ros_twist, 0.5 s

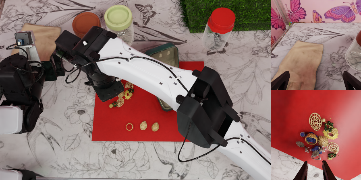R 281 124 45, 6 2 -100, -85 -53 -6, 28. L 380 319 90, 92 13 -38, 11 -99 -7, 95. Camera -1 4 720, 39 6 -92, 2 -100 -6

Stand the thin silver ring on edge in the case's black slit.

right_twist: {linear: {x: -0.002, y: 0.002, z: -0.015}, angular: {x: -0.01, y: 0.01, z: 0.02}}
right_gripper: {position: 0.028}
left_twist: {linear: {x: 0.000, y: 0.000, z: 0.000}, angular: {x: 0.00, y: 0.00, z: 0.00}}
left_gripper: {position: 0.095}
